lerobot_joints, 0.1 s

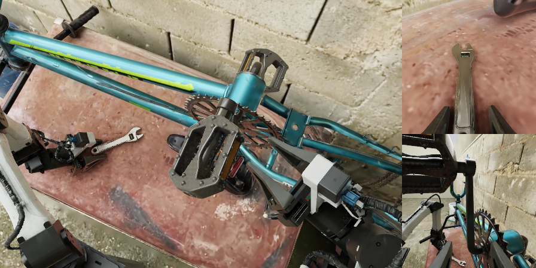R joints 9 69 42 47 -67 15, 276 -34 551, 23 96 13, 97 -24 6, 44. L joints 59 160 67 -16 61 112, 265 381 12, 67 -59 -45, -66 -75 -2, 46. Camera 96 -27 1075, 30 15 -94, 46 -89 0
{"right_j1.pos": 8.6, "right_j2.pos": 68.7, "right_j3.pos": 41.9, "right_j4.pos": 46.5, "right_j5.pos": -66.8, "right_j6.pos": 15.0, "right_grip.pos": 46, "left_j1.pos": 59.0, "left_j2.pos": 159.7, "left_j3.pos": 66.9, "left_j4.pos": -15.8, "left_j5.pos": 61.5, "left_j6.pos": 112.1, "left_grip.pos": 49}

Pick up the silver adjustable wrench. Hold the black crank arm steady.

{"right_j1.pos": 8.6, "right_j2.pos": 68.7, "right_j3.pos": 41.9, "right_j4.pos": 46.5, "right_j5.pos": -66.8, "right_j6.pos": 15.0, "right_grip.pos": 45, "left_j1.pos": 59.0, "left_j2.pos": 159.6, "left_j3.pos": 66.0, "left_j4.pos": -16.8, "left_j5.pos": 62.2, "left_j6.pos": 112.5, "left_grip.pos": 50}
